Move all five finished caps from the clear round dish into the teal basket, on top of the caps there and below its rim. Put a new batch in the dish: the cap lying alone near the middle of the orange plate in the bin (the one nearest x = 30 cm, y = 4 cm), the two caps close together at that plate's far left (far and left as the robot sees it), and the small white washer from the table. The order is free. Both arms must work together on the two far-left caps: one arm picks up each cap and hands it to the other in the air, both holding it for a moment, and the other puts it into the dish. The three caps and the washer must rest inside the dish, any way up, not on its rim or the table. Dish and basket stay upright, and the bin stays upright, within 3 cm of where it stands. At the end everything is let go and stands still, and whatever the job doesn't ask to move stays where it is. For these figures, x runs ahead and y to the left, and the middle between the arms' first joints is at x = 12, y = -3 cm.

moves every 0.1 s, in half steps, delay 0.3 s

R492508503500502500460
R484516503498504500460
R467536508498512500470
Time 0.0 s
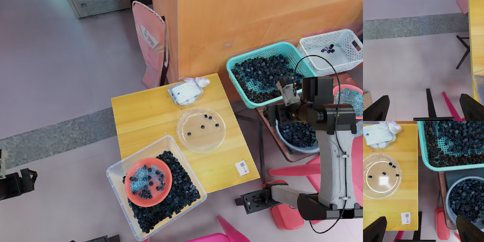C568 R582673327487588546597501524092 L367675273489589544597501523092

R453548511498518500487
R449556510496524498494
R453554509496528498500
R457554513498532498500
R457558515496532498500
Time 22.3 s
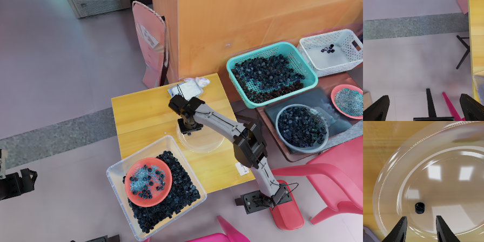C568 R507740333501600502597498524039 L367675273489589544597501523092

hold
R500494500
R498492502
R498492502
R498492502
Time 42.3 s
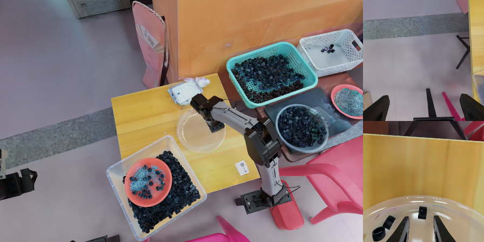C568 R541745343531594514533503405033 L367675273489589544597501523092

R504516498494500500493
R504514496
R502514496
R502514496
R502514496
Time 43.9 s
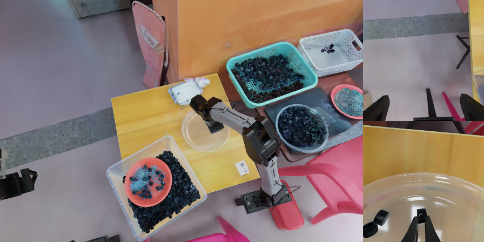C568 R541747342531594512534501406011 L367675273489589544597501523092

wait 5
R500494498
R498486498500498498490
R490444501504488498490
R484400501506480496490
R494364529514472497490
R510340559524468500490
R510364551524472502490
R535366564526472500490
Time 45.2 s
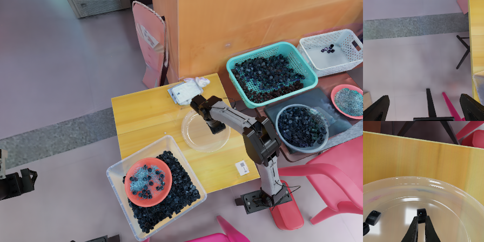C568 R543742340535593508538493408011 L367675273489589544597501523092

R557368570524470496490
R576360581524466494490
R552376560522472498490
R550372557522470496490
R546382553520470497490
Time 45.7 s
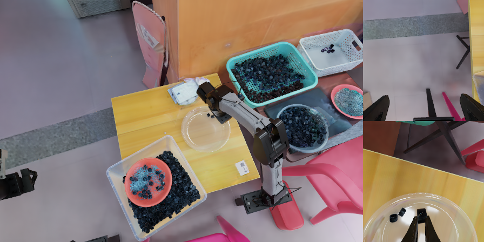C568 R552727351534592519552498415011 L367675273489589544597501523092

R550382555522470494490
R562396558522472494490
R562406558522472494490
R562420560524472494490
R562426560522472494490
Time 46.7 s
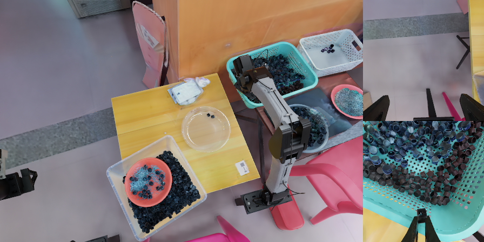C568 R579714375531587537573503432011 L367675273489589544597501523092

R551486542508470493490
R549494545508472493490
R547506545506472494490
R547514545504472494490
R545514545504472494490
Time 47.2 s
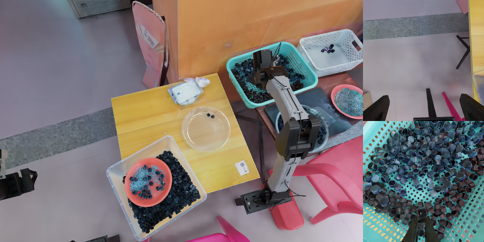C568 R593713386528583548581505442010 L367675273489589544597501523092

R546508549504472494490
R544502553506470496490
R540488559512472495490
R539472563516472495490
R524462556516476497490
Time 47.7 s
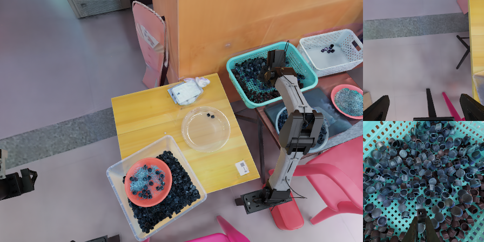C568 R607724394525584549588501453010 L367675273489589544597501523092

R514458549516480497490
R507462544516482497490
R507462542516484497490
R507468538514486499490
R507470536514490499490
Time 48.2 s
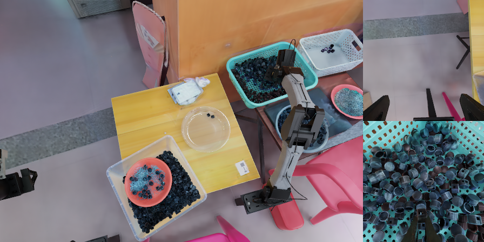C568 R615728401522582553593500462010 L367675273489589544597501523092

R500464532514492499490
R496462528514494499490
R492460529516494499490
R494462527516496501490
R495468520512496501490
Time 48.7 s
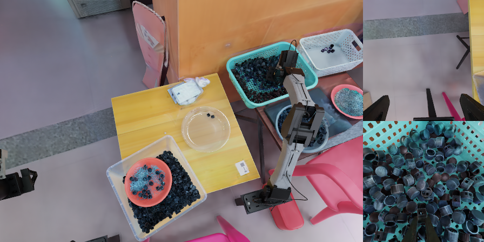C568 R618732404520582553594499466010 L367675273489589544597501523092

R493476517508496501490
R493478515508496501490
R491474517510496499490
R489470515510496499490
R489472511508498501490
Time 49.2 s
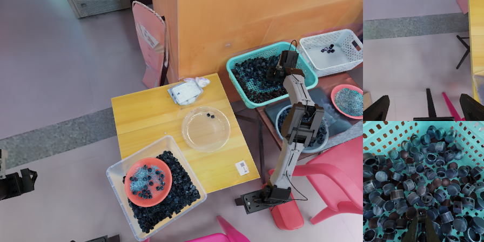C568 R619733405519581556594500467010 L367675273489589544597501523092

R489474509506498502490
R489474509506498502516
R489474509506498502516
R491474509506498502513
R491476509506498502500
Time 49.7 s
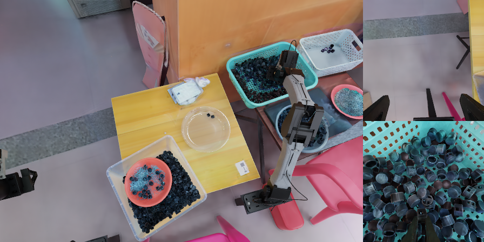C568 R619732406520580557594500467013 L367675273489589544597501523092

R493476509506498500500
R495476508506500500500
R498476506
R500476506
R500478506
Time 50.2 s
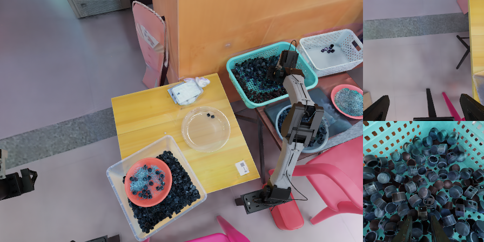C568 R619732406519580557595501468025 L367675273489589544597501523092

R500480506
R500482504
R500486502
R500488502
R500488500
R498488500
R498490500
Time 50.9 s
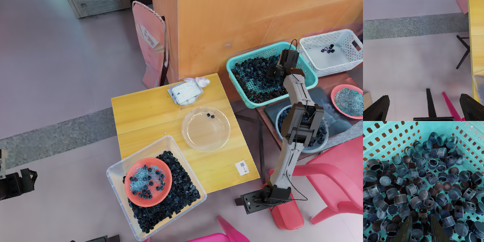C568 R619731407519579558595501467025 L367675273489589544597501523092

R498496500
hold
R498504500
R498506498
R498504500
R498504498
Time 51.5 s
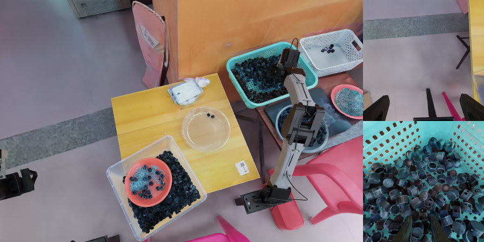C568 R619729407519578559595502468025 L367675273489589544597501523092

R498506498
R498506498
R500506498
R500504498
R500506498
R500504498
R500504498
R500504498
R500504498
R496486496498494500500
R492466495496486498500
R473446482496478498500
R454422479502470496500
R436422471502468496500
R425444459500466494500
R420478450492466495500
R424500445488466497500
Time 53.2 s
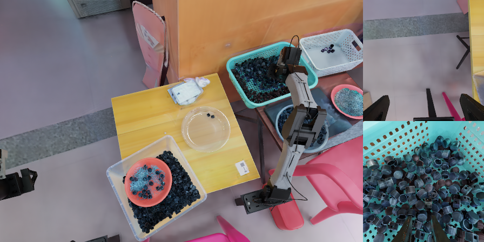C568 R613719404513579560597501477025 L367675273489589544597501523092

R428504445486466497500
R428496445488468497500
R426488447492468495500
R426486447492466495500
R428490445490466497500
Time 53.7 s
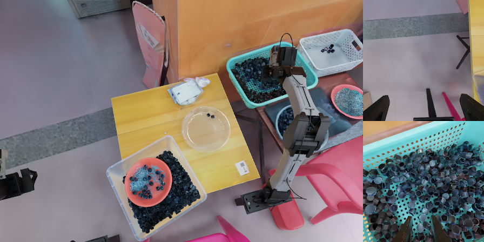C568 R598713394503581558600498497025 L367675273489589544597501523092

R430494445490468497500
R428498445490468497500
R426500443490468497500
R426504443490468495500
R428510443490468495500
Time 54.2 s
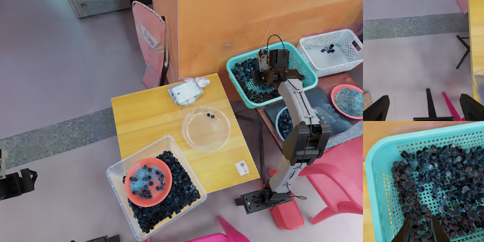C568 R582707385494583556598496517025 L367675273489589544597501523092

R428520443490468495500
R430528443490468497500
R430538443488468497500
R432544443488468495500
R432546447490468495500
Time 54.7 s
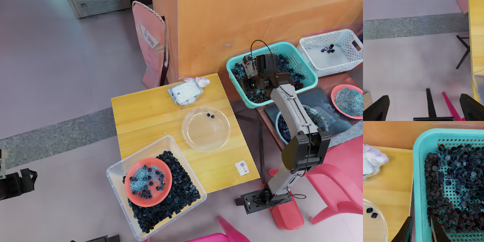C568 R566706375485584551593495536025 L367675273489589544597501523092

R434548447490470495500
R434546449492470497500
R436546450492470497500
R436548448492468497500
R436550448492468497500
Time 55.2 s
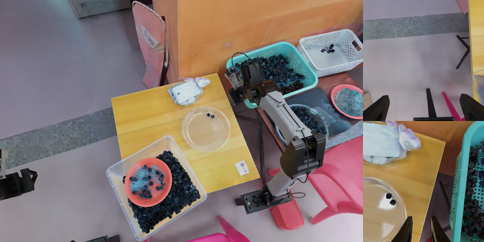C568 R552713365478588543584495554025 L367675273489589544597501523092

R436550446490468497500
R436548446490468497500
R436550448492468497500
R438556448490470495500
R438562446487470493500
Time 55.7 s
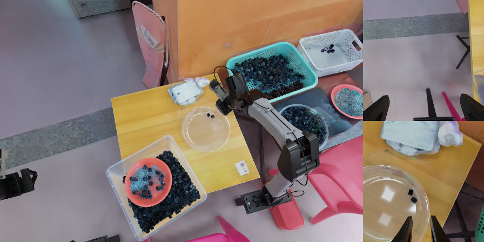C568 R538719355472589536572495569025 L367675273489589544597501523092

R438566446487470493500
R440576446485470491500
R442586444483470491500
R442588446483468491500
R450584449483472491500
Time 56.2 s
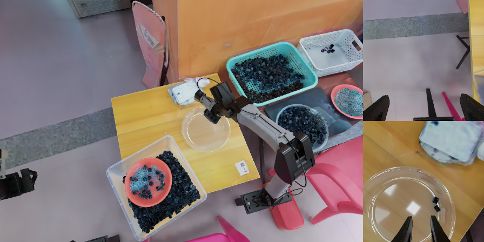C568 R523723346466589529557495582025 L367675273489589544597501523092

R465576460485478491500
R478568472487482493500
R484564479489488493500
R486566479489492493500
R488570479489494493500
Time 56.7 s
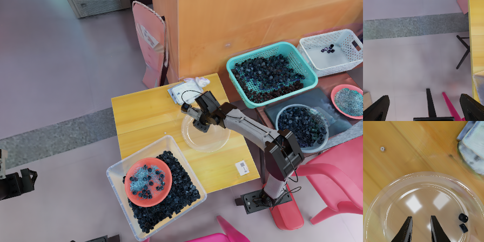C568 R513732339464591520544497590025 L367675273489589544597501523092

R492572478489496493500
R503570480487498491500
R505566482487498491500
R505564484489500493500
R505564484489500493500
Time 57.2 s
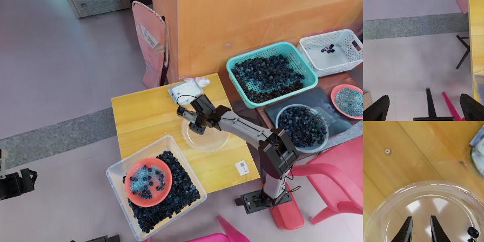C568 R508736338463591519541497591025 L367675273489589544597501523092

R507566479487500491500
R509564481487500491500
R509562483489500491500
R511558483489500491500
R511554483489500491500
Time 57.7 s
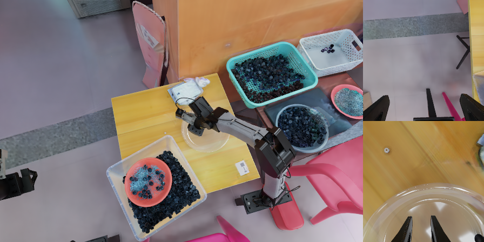C568 R507739338463591519541497591025 L367675273489589544597501523092

R513550485489500491500
R513550485489500491500
R513550485489500491500
R513550485489500491500
R511540487491500493500
R506522494
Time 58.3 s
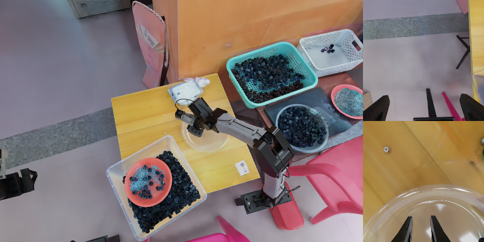C568 R507741337463591518540498591025 L367675273489589544597501523092

R502506498
hold
hold
R488500499
R476500496
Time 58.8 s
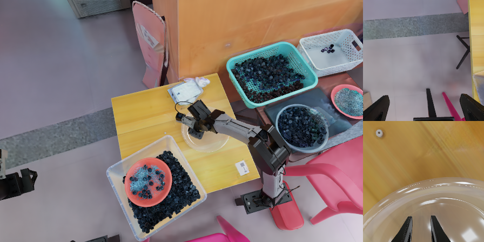C568 R508746336466593515540500591025 L367675273489589544597501523092

R468498496
R464490503
R471482512
R475482512
R475482512
R473482512
R477482512
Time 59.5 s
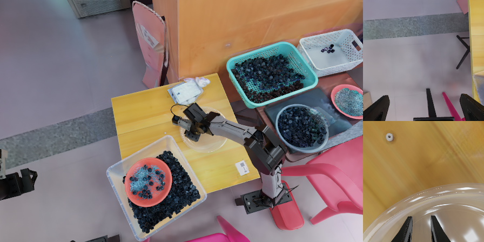C568 R504748333467593513540501592025 L367675273489589544597501523092

R479482512
R479482514
R481482513
R485484513
R487482513
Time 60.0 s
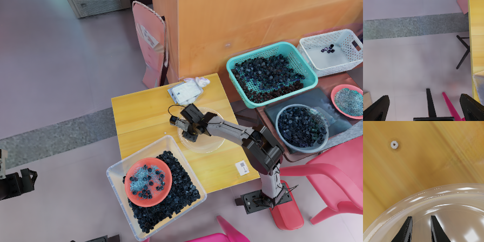C568 R501748333467593513540501592026 L367675273489589544597501523092

R489482515
R489482515
R489482515
R491486513
R494492506
hold
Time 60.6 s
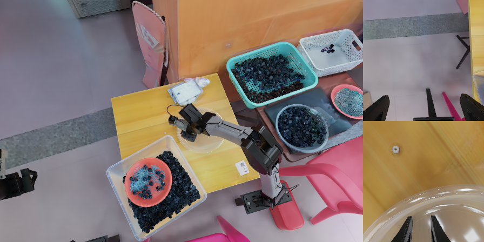C568 R500747333466593514540501592026 L367675273489589544597501523092

hold
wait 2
R512494503500498498500
R525488506498498496500
R546480521497494492500
R561470536499490492500
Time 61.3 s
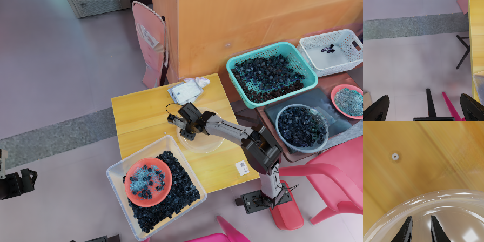C568 R500746334467593515540500591026 L367675273489589544597501523092

R572468555501490492500
R574472559504486494500
R566476555504484494500
R564482550501482492500
R549488541500484494500
